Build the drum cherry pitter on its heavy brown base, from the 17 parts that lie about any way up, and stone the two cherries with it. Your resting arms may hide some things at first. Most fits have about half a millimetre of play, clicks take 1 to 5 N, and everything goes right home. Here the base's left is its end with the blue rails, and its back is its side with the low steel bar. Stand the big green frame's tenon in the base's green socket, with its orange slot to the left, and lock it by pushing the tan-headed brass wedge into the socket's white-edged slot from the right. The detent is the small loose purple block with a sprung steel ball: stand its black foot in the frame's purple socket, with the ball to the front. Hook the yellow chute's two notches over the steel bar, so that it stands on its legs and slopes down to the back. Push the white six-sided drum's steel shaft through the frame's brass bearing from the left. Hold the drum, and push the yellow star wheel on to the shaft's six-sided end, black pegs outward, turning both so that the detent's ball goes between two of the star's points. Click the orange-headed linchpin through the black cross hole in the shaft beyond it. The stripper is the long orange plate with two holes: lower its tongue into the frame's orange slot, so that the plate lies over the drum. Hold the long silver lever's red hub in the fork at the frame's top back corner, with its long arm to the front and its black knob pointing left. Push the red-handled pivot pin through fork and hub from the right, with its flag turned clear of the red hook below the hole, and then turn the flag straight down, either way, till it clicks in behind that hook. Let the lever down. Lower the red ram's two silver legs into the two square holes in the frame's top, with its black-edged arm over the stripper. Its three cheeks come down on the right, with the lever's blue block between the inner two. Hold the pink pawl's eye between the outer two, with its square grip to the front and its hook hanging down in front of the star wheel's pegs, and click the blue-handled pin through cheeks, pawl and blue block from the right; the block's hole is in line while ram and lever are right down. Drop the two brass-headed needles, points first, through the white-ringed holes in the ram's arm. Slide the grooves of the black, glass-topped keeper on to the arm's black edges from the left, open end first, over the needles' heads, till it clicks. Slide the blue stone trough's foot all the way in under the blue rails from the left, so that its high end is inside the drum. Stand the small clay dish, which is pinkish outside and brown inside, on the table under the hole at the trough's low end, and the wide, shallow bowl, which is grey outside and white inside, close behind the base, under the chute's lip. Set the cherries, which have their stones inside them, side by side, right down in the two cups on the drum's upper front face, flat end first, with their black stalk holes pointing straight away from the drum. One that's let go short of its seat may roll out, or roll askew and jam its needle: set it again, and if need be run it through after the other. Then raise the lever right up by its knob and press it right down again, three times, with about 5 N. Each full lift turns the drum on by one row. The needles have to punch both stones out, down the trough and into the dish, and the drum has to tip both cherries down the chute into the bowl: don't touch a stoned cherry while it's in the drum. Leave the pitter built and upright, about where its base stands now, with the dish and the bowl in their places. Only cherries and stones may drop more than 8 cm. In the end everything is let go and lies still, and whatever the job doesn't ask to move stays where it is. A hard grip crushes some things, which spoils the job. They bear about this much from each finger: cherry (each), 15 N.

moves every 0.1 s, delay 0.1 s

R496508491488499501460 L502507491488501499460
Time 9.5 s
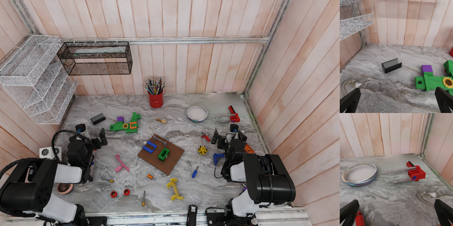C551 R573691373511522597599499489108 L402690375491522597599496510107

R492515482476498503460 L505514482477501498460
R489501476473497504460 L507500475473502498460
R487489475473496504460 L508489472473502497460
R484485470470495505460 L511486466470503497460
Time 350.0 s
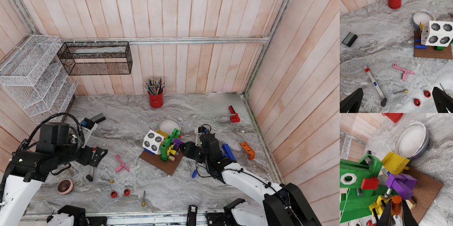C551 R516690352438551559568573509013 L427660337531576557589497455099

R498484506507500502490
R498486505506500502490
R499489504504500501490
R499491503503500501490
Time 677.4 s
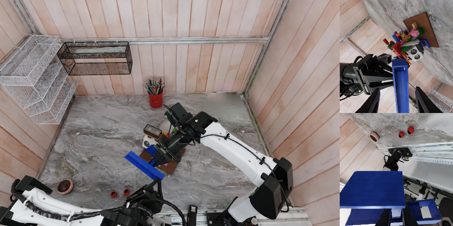C551 R487656317426557465566554448013 L487651299523548585427566483050

R491480498502498508490
R491480498502498508490
R491480498502498508490
R492481498502498508490
R493482498501498507490
R494484499501499506490
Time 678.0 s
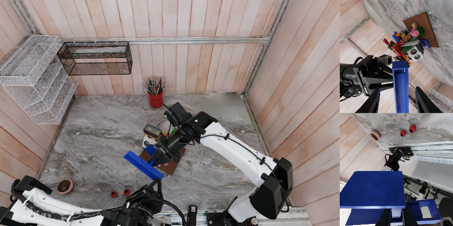C551 R486655317425556464566555449013 L487651299523548585427566483050

R495485499501499506490
R495485499501499505490
R495485499501499506490
R495486499501499505490
R495486498501498505490
R495486499502498505490
R495486499502498505490
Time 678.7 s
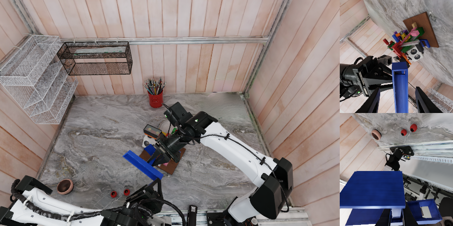C551 R485654317425555465565556448013 L487651299523548585427566483050

R496487498501499505490
R496488498501498505490
R496489498501498505490
R496489498501498505490
R496489498501498505490
R496489498501499505490
R496489498501499505490
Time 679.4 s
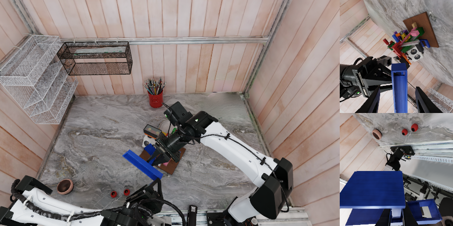C551 R485654317424555464565556448013 L487651299523548585427566483050

R496490499501499504490
R497490498501499503490
R497491498501499503490
R497491498501499503490
R497491498501499503490
R498491499501499503490
R498491499501499503490
R498491499501499503490
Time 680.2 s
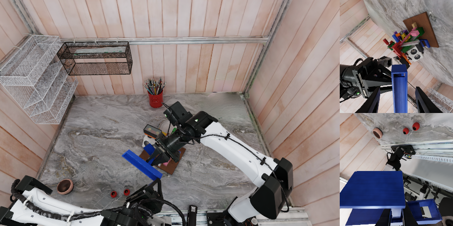C551 R485653317424554464564557449013 L487651299523548585427566483050

R498492499
R498493499
R498493499
R498493499
R498493499
R498494499
R499494499
R499494499
R499494499
R499494499
R499494499
R499494499
R499495499
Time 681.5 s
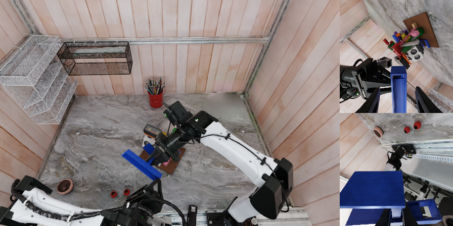C551 R485652317423553464564558449013 L487651299523548585427566483050

R499496500
R499497500
R499497500
R499497500
R499498500
R500498500
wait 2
L506504508500501498500
L511507513500502497500
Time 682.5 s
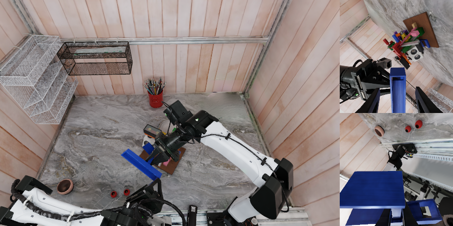C551 R484652317423553464564558449013 L487651299524548585427566483050

L512508515500503498500
L508506517
L505504516
L503505514
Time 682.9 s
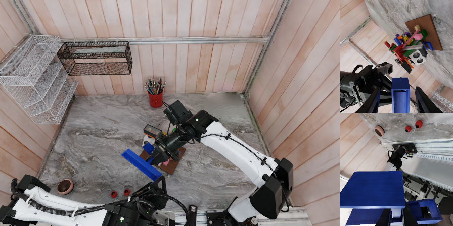C551 R484652317423553464564558449013 L491654303525546585427567485050

L502505513
L502504508
L499504508498500499500
L497504508
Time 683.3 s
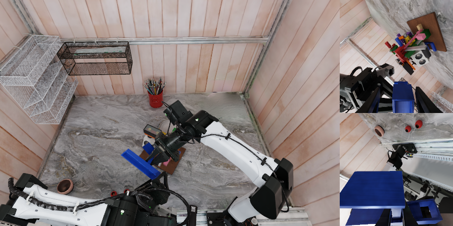C551 R484652317423553464564558449013 L492655306526546585428567486050

L495505510498499500500
L494505511
L495504508
L495503505
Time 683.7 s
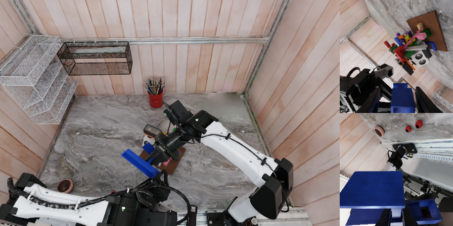C551 R484652317423553464564558450013 L491656309524545586428567485050

L496502502
L496502502
L496503502
L496503502
